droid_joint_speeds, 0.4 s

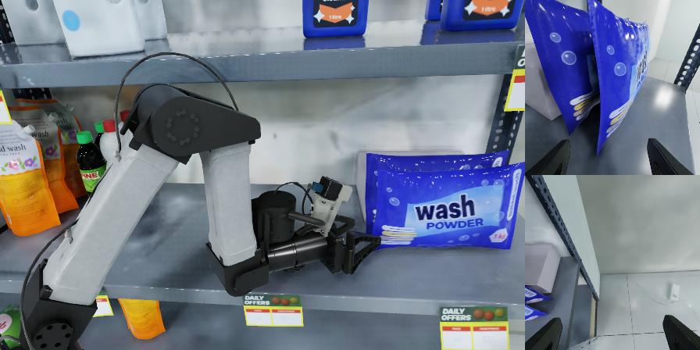R joints -65 92 95 -59 -49 -48, 271 -597 318, 84 -2 -54, -3 -100 -1, 92. L joints -52 132 40 86 8 -5, 280 -92 62, 49 -87 -9, -86 -49 10, 70. Camera -242 -2 440, 88 14 -45, 13 -99 -6

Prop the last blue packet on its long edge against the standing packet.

[0.00, 0.00, 0.00, 0.00, 0.00, 0.00, 0.00, -0.26, -0.36, -0.22, -0.33, -0.51, -0.04, 0.00]
